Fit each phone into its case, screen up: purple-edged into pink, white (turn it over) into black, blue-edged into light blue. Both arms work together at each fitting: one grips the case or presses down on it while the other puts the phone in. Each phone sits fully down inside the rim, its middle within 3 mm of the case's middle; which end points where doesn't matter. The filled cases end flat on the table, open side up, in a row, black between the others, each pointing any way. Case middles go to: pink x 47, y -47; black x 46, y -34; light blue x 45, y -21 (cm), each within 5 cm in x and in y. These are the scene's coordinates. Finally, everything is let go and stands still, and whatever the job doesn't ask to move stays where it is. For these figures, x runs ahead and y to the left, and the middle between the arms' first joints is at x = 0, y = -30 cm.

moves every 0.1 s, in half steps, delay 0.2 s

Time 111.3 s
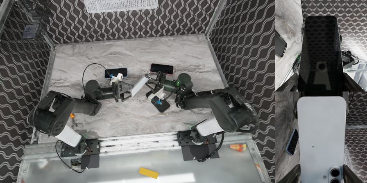C563 R506667354407501536500400502082 L493668338600499510499400503071

R498512502
R498512502
R506514494494498498500 L492506493502500502490
R513516487492496497500 L485514489504502506490
R535522486484504499500 L469522490509498513490
R553528484474510500500 L455526491517494517490
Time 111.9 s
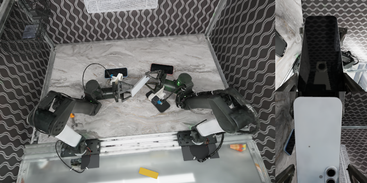C563 R506666354406500535501400501092 L493668338600499510499400503071

R569542483458526503500 L440524502528486522490
R573560483439536506500 L435522509540484529490
R562578478423544510500 L437522515550486536490
R556586478413552514500 L439528518553488544490
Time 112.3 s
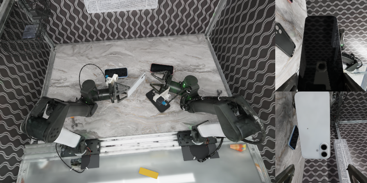C563 R513666353409500540502400505092 L488670338599505514505400498071

R548592477409556515500 L442532522555492550490
R546596473407560515500 L442530528556496554490
R550604476405562515500 L442526528556502556490
R556612474401564513500 L440526524554506558490
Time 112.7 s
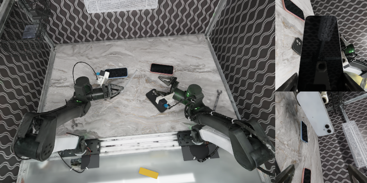C563 R521671348419508558516408535092 L477673343594519527527408472071

R556618472399564509500 L440524520550514560490
R557620466399562509500 L441520516550520562490
R553602464403560509500 L441518516548528562490
R551582466409562513500 L443522512542532561490
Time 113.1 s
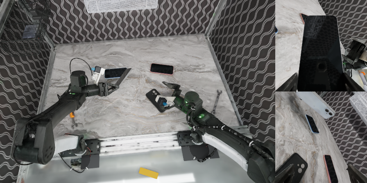C563 R525678342432525569536430561092 L468676350586537535550429451071

R545568465413560516500 L443528510536538561490
R541560463414560520500 L443526506532544558490
R536554469420556518500 L443522506530552556490
R530550472426552519500 L441520506526556552490
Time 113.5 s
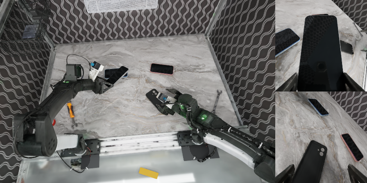C563 R529687337445549568557463573092 L459677356576554535560460431071

R526552480443544514500 L442518502523564548490
R523552484455536511500 L442516498519568545490
R519556485468524506500 L444512496513574539490
R517560485476516500500 L446510492510578535490
